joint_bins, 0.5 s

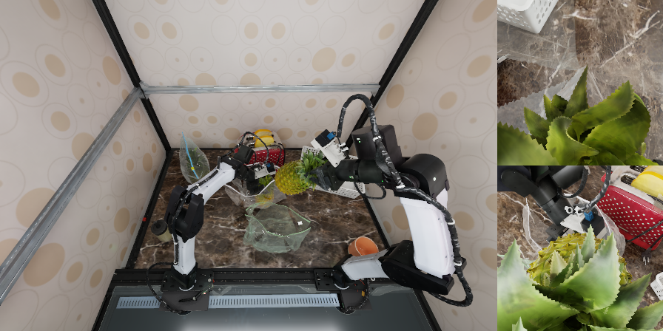R joints 35 80 128 -89 -7 -7, 221 -137 447, 53 53 -67, 70 -71 0, 55. L joints -30 111 93 -43 33 47, 360 -14 169, 7 -68 -73, -100 -7 -3, 82. Camera -126 65 886, 64 -1 -77, -1 -100 0

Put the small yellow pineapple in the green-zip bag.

128 128 128 128 128 128 41 128 129 129 127 128 128 224
